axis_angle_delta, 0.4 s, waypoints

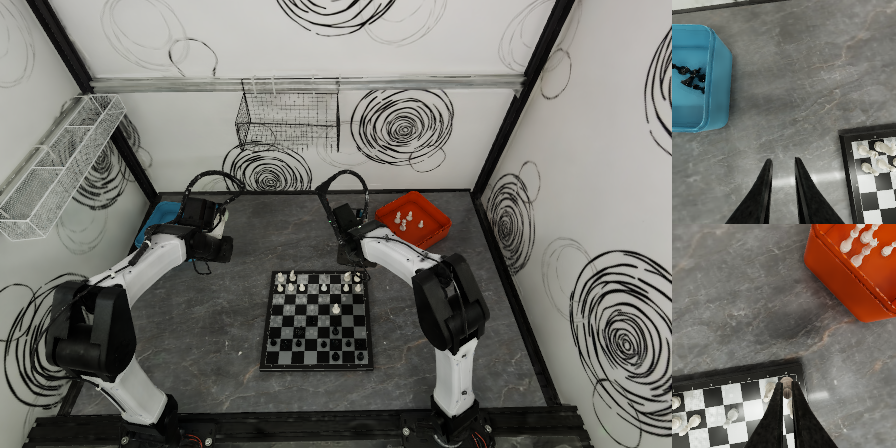R 411 -131 94, 45 -8 -89, -17 -99 1, 8. L 421 238 122, 50 -5 -87, -13 -99 -1, 23. Camera -135 -55 896, 64 -2 -77, -2 -100 0

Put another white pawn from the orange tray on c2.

right position: -4.6 5.0 -0.4; rotation: 0.03 -0.94 -0.33 2.8; gripper: 0.4
left position: 5.3 5.5 0.5; rotation: -0.11 0.02 0.99 4.7; gripper: 2.3
